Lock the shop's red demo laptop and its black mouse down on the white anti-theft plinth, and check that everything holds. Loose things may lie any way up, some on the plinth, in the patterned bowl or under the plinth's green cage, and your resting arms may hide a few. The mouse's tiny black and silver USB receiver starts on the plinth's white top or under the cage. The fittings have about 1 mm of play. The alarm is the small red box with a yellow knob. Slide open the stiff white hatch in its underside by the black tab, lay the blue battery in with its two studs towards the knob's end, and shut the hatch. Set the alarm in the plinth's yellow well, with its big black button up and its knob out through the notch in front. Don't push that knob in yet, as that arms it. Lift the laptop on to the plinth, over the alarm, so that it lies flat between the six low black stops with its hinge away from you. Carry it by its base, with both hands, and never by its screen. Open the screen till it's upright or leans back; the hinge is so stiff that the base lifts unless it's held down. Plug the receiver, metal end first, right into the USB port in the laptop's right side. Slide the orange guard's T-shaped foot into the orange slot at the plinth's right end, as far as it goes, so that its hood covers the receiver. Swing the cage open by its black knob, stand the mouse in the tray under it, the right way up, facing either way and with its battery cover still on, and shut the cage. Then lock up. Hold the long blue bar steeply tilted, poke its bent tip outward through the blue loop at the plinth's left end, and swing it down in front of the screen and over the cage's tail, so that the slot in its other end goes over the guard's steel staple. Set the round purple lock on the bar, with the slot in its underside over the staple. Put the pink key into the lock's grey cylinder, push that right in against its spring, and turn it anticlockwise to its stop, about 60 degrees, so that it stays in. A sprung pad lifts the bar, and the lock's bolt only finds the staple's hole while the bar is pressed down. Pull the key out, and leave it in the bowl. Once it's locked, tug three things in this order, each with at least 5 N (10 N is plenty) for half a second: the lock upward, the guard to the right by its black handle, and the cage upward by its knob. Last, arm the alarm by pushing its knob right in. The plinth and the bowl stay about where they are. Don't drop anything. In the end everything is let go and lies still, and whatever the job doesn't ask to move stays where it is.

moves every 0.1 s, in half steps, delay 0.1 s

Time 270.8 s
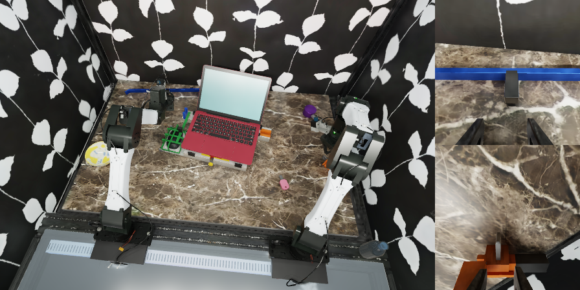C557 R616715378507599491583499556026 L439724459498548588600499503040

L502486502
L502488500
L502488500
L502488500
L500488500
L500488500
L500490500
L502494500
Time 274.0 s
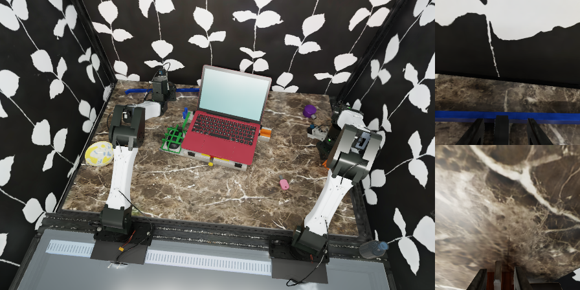C557 R616726377508599491583499556026 L441720471499544590600498502040

R497508492 L494558497490500501500
R497508490 L494558497492500501500
R497508490 L494556499492500503500
R497506490 L496552496492502503500
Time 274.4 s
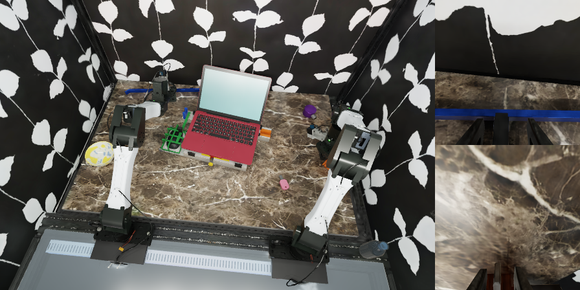C557 R616726377507599491583499556026 L441724470499546589600498502040

R498502494 L496532498
L496506502
L496492502
L496494502
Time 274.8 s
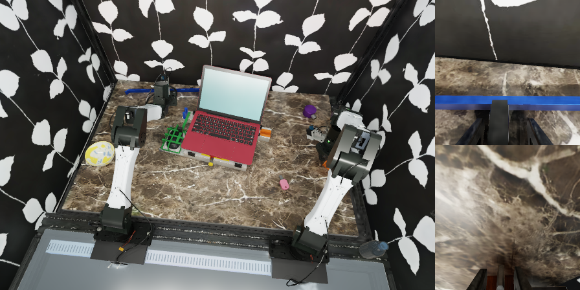C557 R616727376507599490583500556026 L441728470500549587600498502040

L496496502
L498496502
L500496500
hold
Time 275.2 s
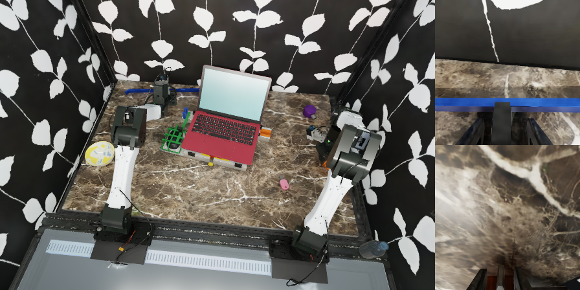C557 R616727376507599490583500556026 L441728470499548587600499502040

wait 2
R500502500491498493500 L500498500
R500504500483496487500 L498498500
R500504498477496486500
R502504498477498484500
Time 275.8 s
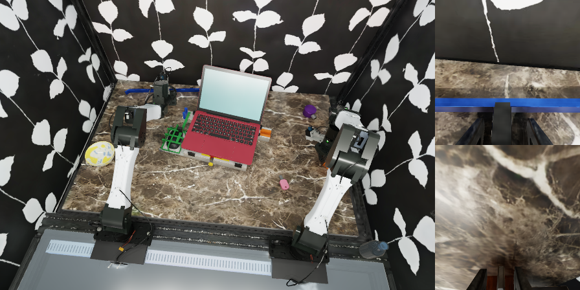C557 R615728377511598485581499558026 L441728470499548587600499501040

R503498494483500489500
R505494492489502493500
R506492496494502497474 L498498500500498500461
R506494500496502498474 L500498500500500500461
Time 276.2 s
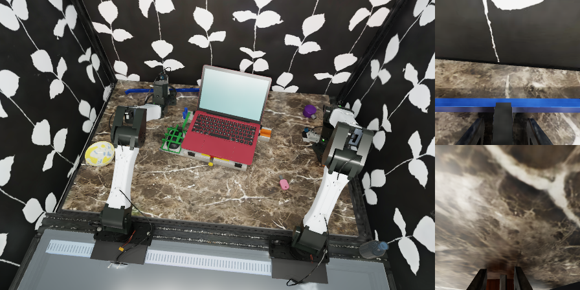C557 R615728376516596479581500559010 L441728470499548588600499502018

R504494502498502498490 L498498500500498500482
R504494500498502498495 L500498500500500500485
R502494500500502498495 L500498500500500500485
R504496500500502498495 L500498500500500500485
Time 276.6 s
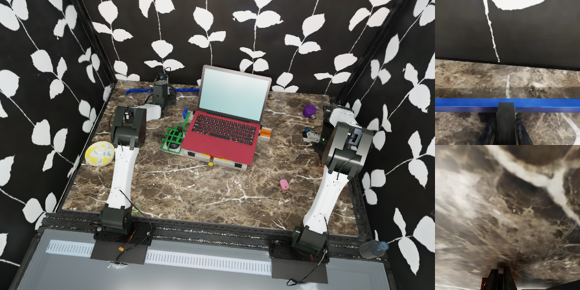C557 R615728376516596478581500558006 L441728470499548588600499502016

R490454503 L483462485498500500490
R478412506504502500495 L468422473494502500490
R473410508514506501495 L454408454486502501490
R470422506522510502495 L448394448484504501490
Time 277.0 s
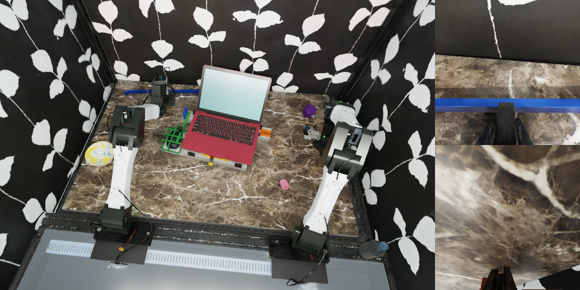C557 R614722378516596478582499557006 L437727466500555584600499501016

R472434506528514504495 L452386452486504501490
R477452508534518503495 L462390447486508501490
R481470516539518505495 L469404438482512501490
R486480521541518505495 L472418430478514502490
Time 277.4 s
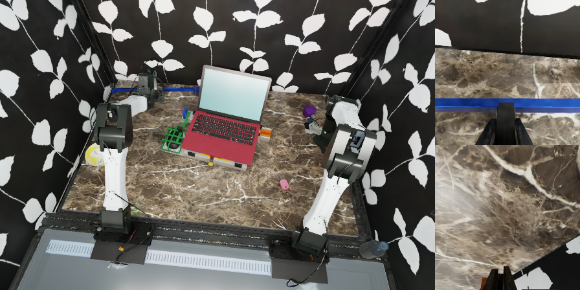C557 R611716376515598487586493551006 L428714458499563578600500501016

R487480531544518502495 L473430422476516504490
R487476537548518502495 L475436416474518504490
R489474537548518502495 L481442415474520504490
R490470543550518502495 L487446411472522504490
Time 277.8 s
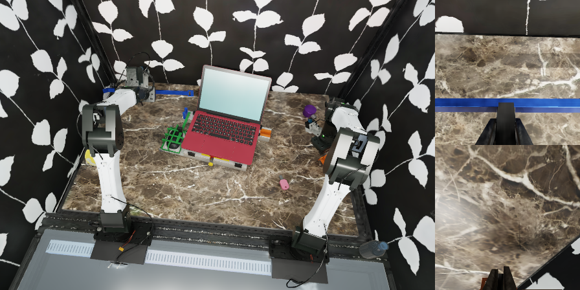C557 R609716377514599499590488542006 L422708447503574568600501495016

R488470547552518502495 L490452404472526506490
R488472545548516502495 L495456412476524506490
R488470545550516502495 L497460410476526506490
R488468547554518502495 L498464404474528506490
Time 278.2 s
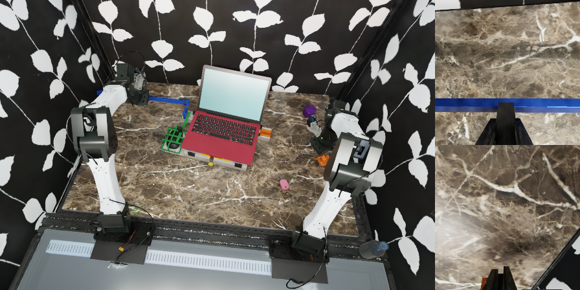C557 R608716379514598512593483532006 L420704435506583556599503485016

R490468545550516502495 L501470414476526504490
R490464549554516502495 L500472408474528506490
R488462555558516501495 L502474402472530506490
R488462549552514500495 L503474413476526506490
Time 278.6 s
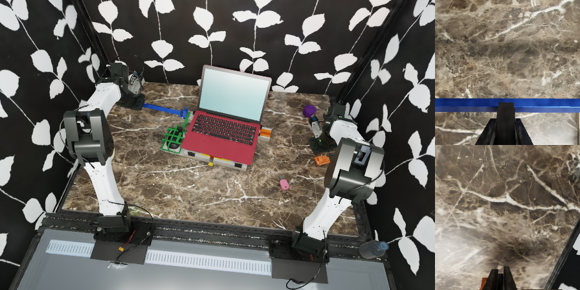C557 R607717380516595525596479520006 L418703423508590542596504473016

R488458553556516501495 L502474407475526508490
R489454559560516501495 L502478402473528508490
R490456551554514500495 L503480415479524508490
R490452555558514499495 L502484407475526510490
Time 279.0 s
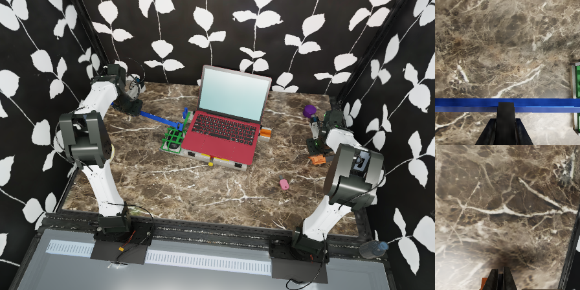C557 R605717382518591537597477508006 L418702412509595529592503461016

R491446559564518499495 L502486402471528514490
R494448553556514497495 L501486418477524514490
R494442555560516497495 L503490409475526516490
R497438558566518497495 L502492402471530518490
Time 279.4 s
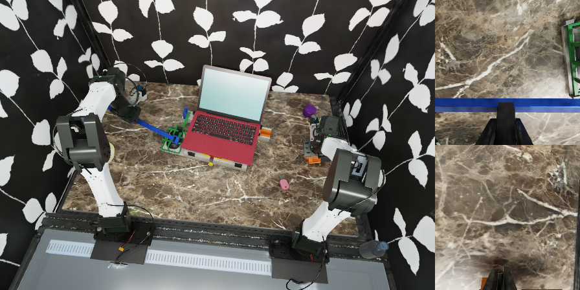C557 R602718385521584549597478497006 L417702402506598518587503451016

R494438555570522496495 L505496389468534523490
R495434557574524496495 L506498383466536525490
R495432559576526498495 L504502381464536527490
R495432557576528498495 L500502384462536527490
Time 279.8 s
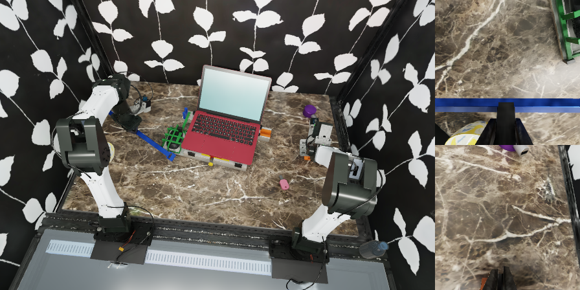C557 R600717388528572564596479482006 L418704389498600503577504437016

R496434552576528500495 L499510386462532529490
R498434550576528500495 L497516386460530531490
R500434548574528500495 L497528392461526533490
R501434542570526498495 L494530404463520533490
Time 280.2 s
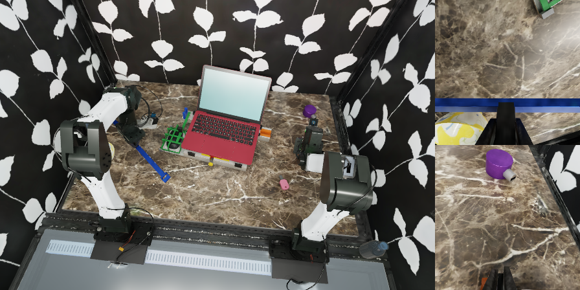C557 R598716393537555575593485466006 L420709375485598488566501425016

R501434534562522499495 L492524422470514529490
R504446526554518500495 L489524441476508524490
R506454520546514498495 L488524451480504520490
R505460516542510499495 L489528459481502518490
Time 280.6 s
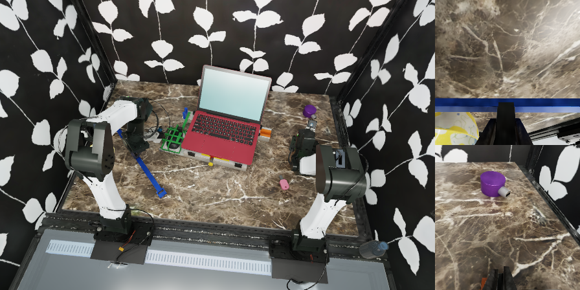C557 R598715396544543579589491456006 L421714369475595481561500420016

R503464512536508499495 L489528463481502516490
R501468508532506499495 L491524465483502515490
R499472506528504498495 L491518467485502513490
R498474504526504498495 L491516465485500513490
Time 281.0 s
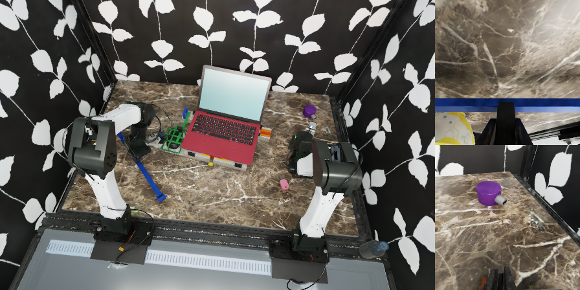C557 R598716398546536581588494452006 L420719367471593479560500420016

R496478502524502498495 L491514465485500513490
R496482500522502500495 L491516465483500513490
R496482498518502501495 L491512465483500511490
R496482498516500499495 L491506467485500509490
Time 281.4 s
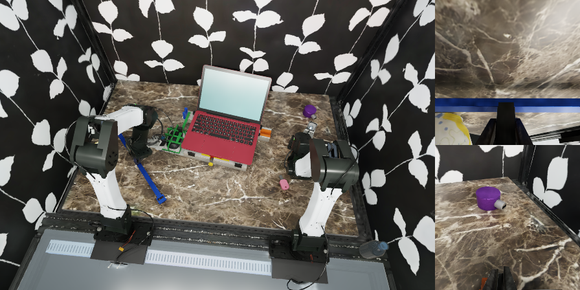C557 R598716399548532582587497450006 L421721367469593478559500420016

R496482496514500499495 L491500467485500509490
R496482496512498499495 L491496467487500509490
R496482496512498499495 L491496467485500509490
R496482496512498499495 L491496467485500509490
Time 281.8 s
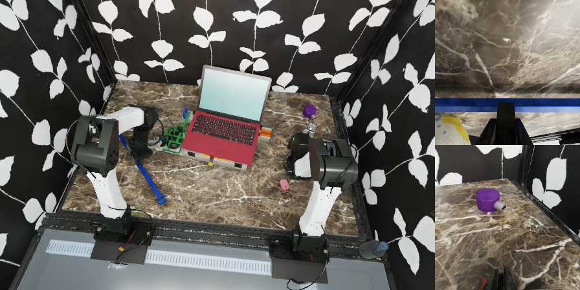C557 R598716399548531582586497450006 L421722367469592478560501420016

R496482498510498499495 L491496469487500509490
R496482502510498499495 L492496471487500507490
R498482504508498499495 L492496479490500505490
R499482506508500499495 L495496488494500502490
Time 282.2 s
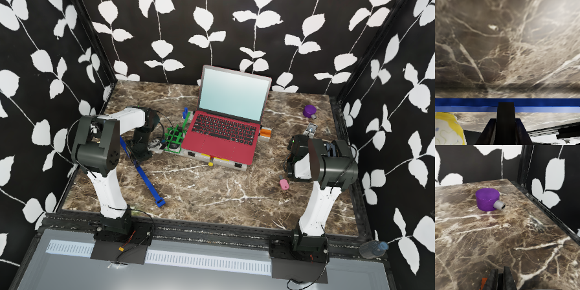C557 R598716397548530582587498450006 L420721363466590473560499420016

R499484506508500499495 L498498494
R499484506506500500495
R500488504
R502494502
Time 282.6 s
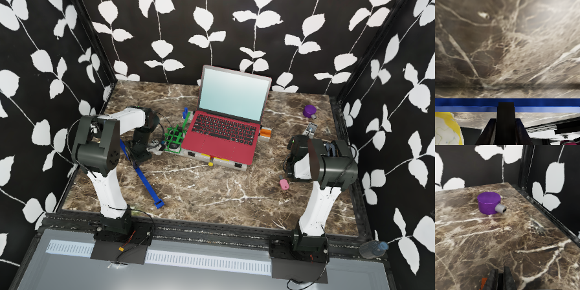C557 R598714398548528583587499450006 L419721362465589472560498420016

R502494502
R502494502
R502494502
R502494502
R502494502
R502496502
R500496502
R500496502
R500496502
R500496502
R500496502
R502496502
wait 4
R504504502506502496495 L496504500
R508510505511504491495 L490508499498500502490
R508514505509504491495 L486512499496500504490
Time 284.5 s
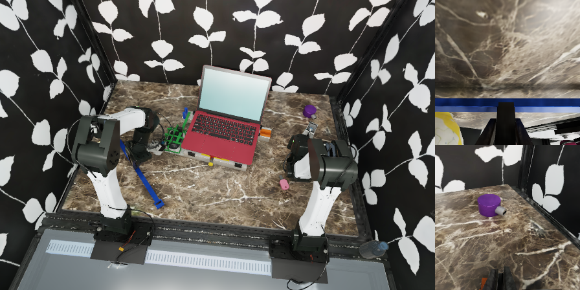C557 R598713399549525584586499450006 L419722362465589472560498420016

R506524501505502494495 L484512499497502506490
R504514500 L486518499496502504490
R502506500 L488520499
R500508500 L492516503
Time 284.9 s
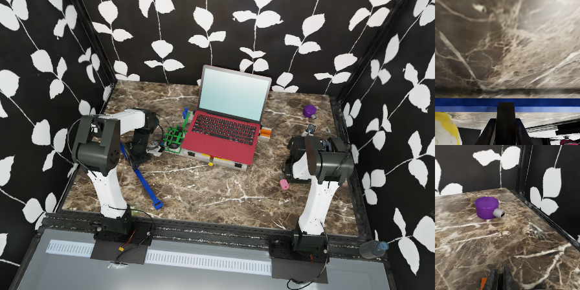C557 R599714399550522584586499449006 L418723361464589471560498420016

R500512498 L492510505
R500516498498500498525 L494506504500502502525
R500516498498500498525 L494504502498502502525
R500518498496500498518 L494504502498500502521
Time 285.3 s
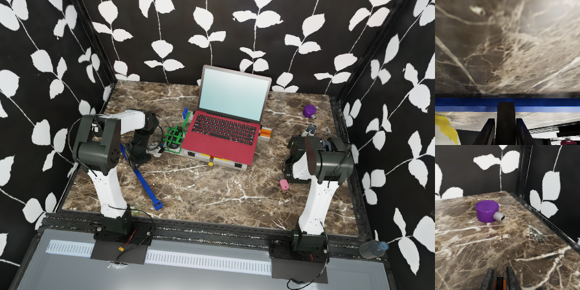C557 R599714400551519584586499449030 L418724362463588471559498420039

R500520496 L496506502
R500516496 L498506502
R500512496 L500504502
R490486481492496501514 L502498504509500489500
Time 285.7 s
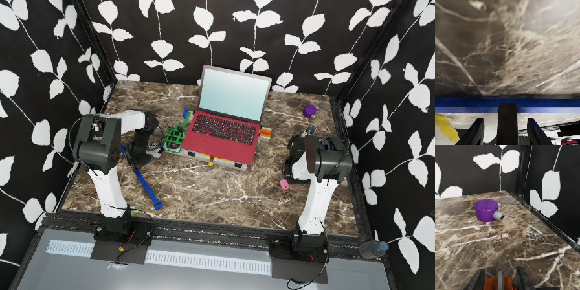C557 R599715400551520584586498449030 L417725361463588470559497420040

R481464463488490499514 L504494506520500478500
R481458459486490499508 L504492506522500476500
R488456475482482496500 L511486511529500467500
R495484488469474494500 L520486518535500459500
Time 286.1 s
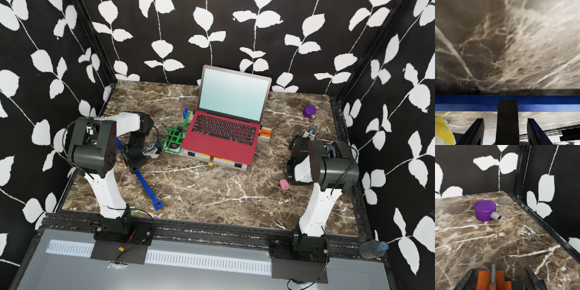C557 R598707395550521584587496450043 L415724361469592475560499420040

R499510488455466492500 L519492514536500453500
R501514490451462492500 L521492516538502451500
R496510494451458492500 L522494520540504451500
R490504499453454494500 L524496522542506448500
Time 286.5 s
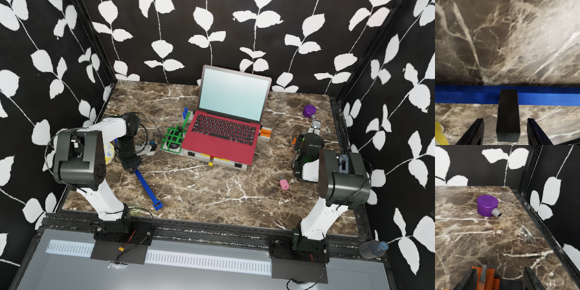C557 R601706394540535585592483464043 L415723360488599488562498421040

R488506495453454494500 L524494524544506448500
R487508491451454494500 L524492526546506448500
R485510487451454494500 L527490530548506448500
R485508485451454494500 L527488530548508448500
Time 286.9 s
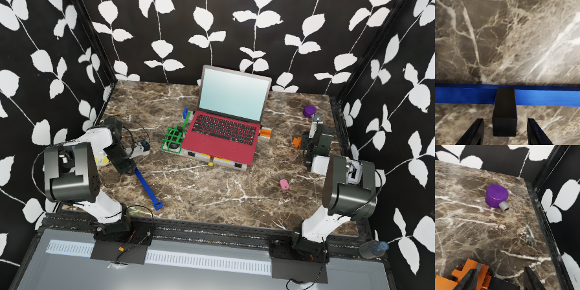C557 R603706395527551582595473485043 L414725358510599503563496422040

R486506481453456496500 L527486532548508448500
R486506479453456496500 L527482532550510450500
R486506477453456496500 L527478532552510450500
R486510477452456496500 L525476530554510449500
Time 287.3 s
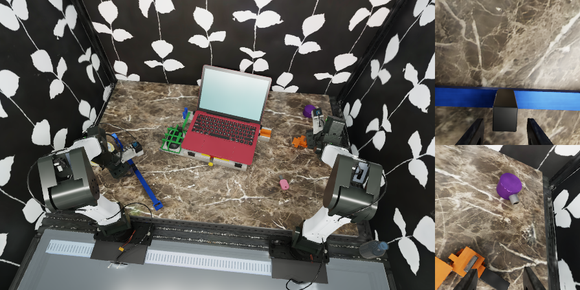C557 R604704396517564575594467508043 L415726358531593518563494423040

R486520473450458498500 L523474530554508449500
R487530469448458498500 L523472530554508449500
R487534463446458500500 L524476528543510462500
R487528463448458500500 L524476524534510475500
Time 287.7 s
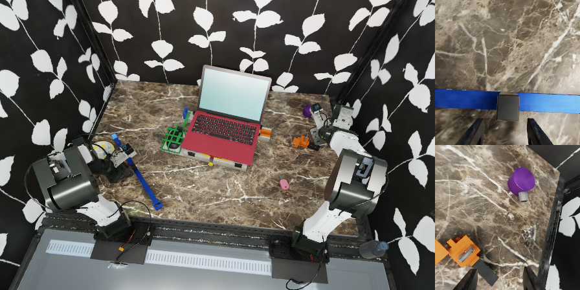C557 R606704396509578562589465531043 L415725359549580534563494422040

R487524463448460500500 L522476522527508486500
R487524463450460500500 L518480519519506488500
R485524461448460500500 L517482515515504491500
R487524459448460500500 L515482515513504491500
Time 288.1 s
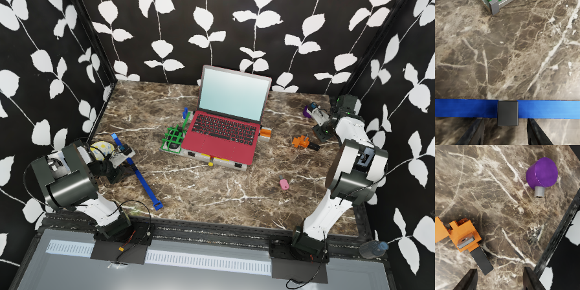C557 R607705397503588547579469553043 L416724361553576537560497420040

R488524455448462500500 L511486511511502493500
R490522453446462498500 L509490507510500495500
R492520450446462498500 L504494506506500498500
R492518450446462496500 L502494504
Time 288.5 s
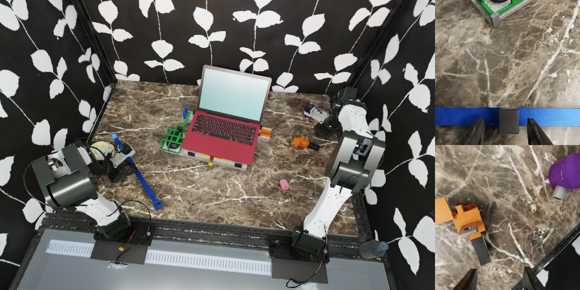C557 R609707397501596530567477571043 L417723362556573540560498420040

R492518447444464497500 L498494504
R490516447444464497500 L498496502
R484514447454474502500
R479510446464482505500
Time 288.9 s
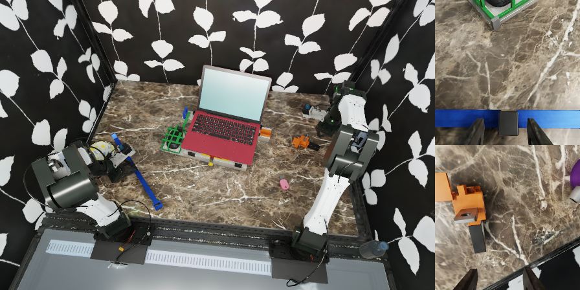C557 R611708398504599513554487583043 L417723362556572541560499420040

R479504446473492508500
R480500457481496508500
R483500467485498507500
R483502469487498507500
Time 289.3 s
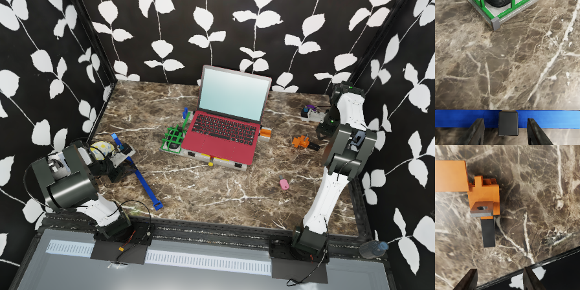C557 R611709394503600507551493586043 L418723362556572541560499420040

R484500473489498507500
R486500481491498507500
R489500487494500504500
R492500495
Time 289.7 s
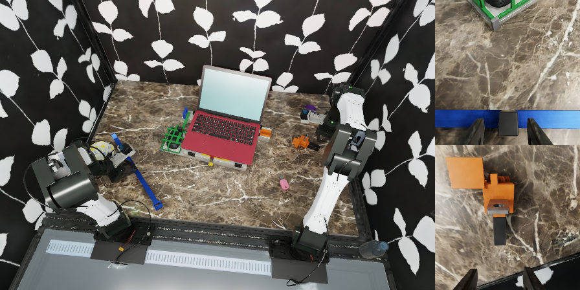C557 R610709391502600501551498586043 L418723362556572541560499420040

R494500500
hold
hold
hold
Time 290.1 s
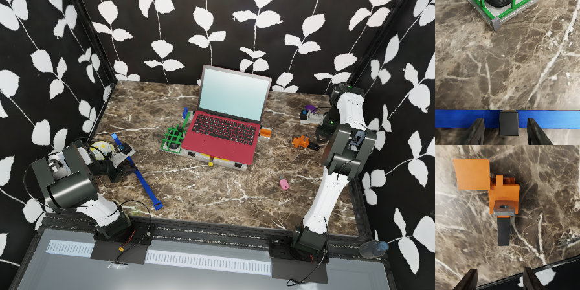C557 R609709390501600501550499586043 L417722362556572541560499420040

hold
hold
hold
R502526502 L504506502
R502550502500498500500 L510510503498500498500
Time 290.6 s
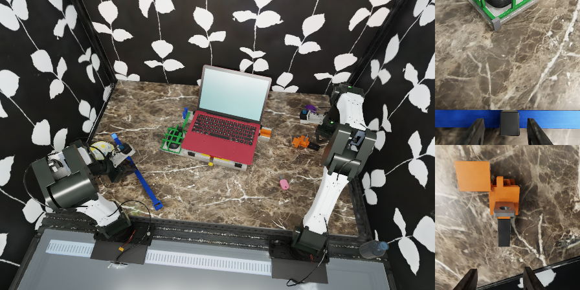C557 R609709391500600501550499586043 L418722362556572541560499420040

R502572502 L514514505
R504572504500496498500 L512516503
R505560510 L510518501500498496500
R505552512 L508518495
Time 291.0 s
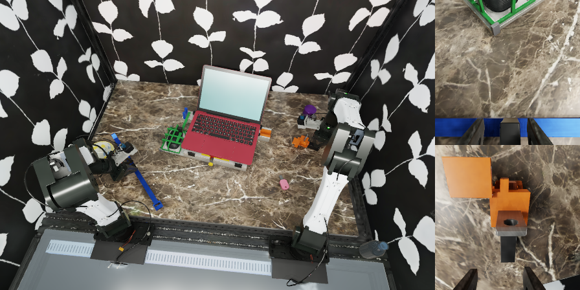C557 R608719390500600500550501586043 L419723364556572541559500419040

R505544510502494498500 L505516494
R504540506 L505516494
R504538502 L507516491
R502534500 L507516491
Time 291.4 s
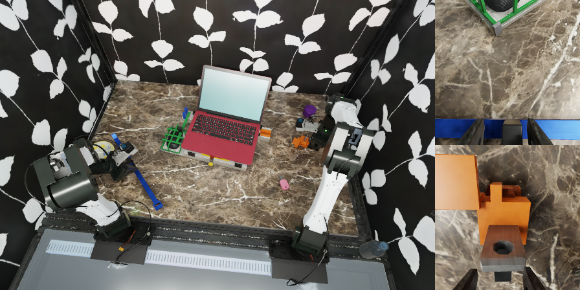C557 R609723391500600501549499587043 L419723364556572541560500420040

R502532500 L505510494
R502526500 L504504498
R502528498
R502530496
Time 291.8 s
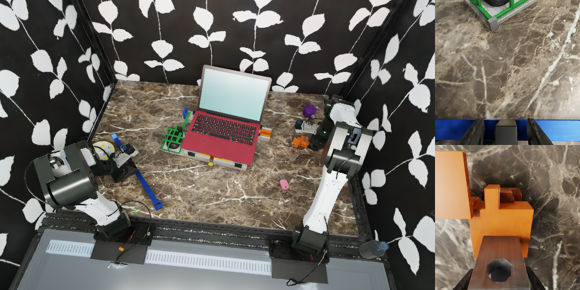C557 R609726392500600501549499587043 L420725363556572541560499420040

R502526496
R502522496
R502516496
R502514496
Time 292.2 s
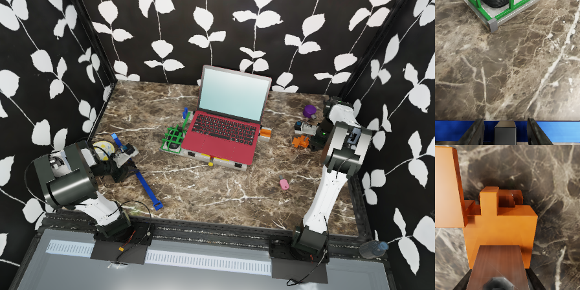C557 R609727392500600501549499587043 L420725363557571541560498420040

R501514494
R501512494
R502508496
R502504498
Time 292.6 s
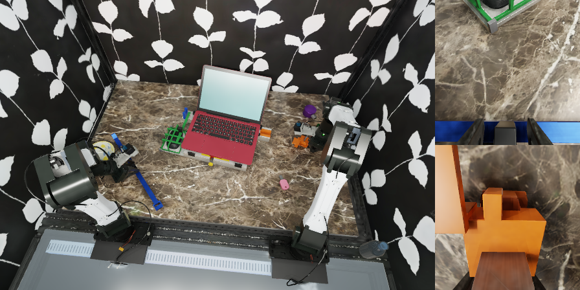C557 R609729391500600501548499588043 L420725363557571541560498420040

hold
hold
hold
R502498498498500498460 L500500500500500500460
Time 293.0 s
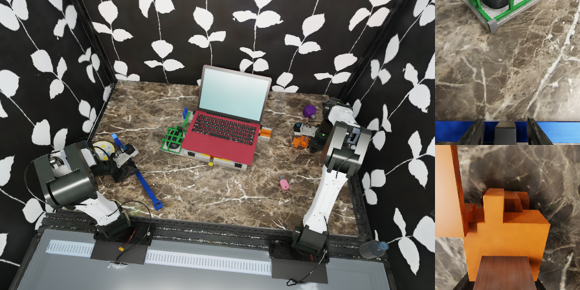C557 R609729391500600501548499588043 L420725363557571541560498420040

R502498500498500498460 L500500500500500500460
R502498500498500498478 L500500500500500500482
R500498500498500498483 L500500500500500502485
R500498500500500500483 L500500500500500502485
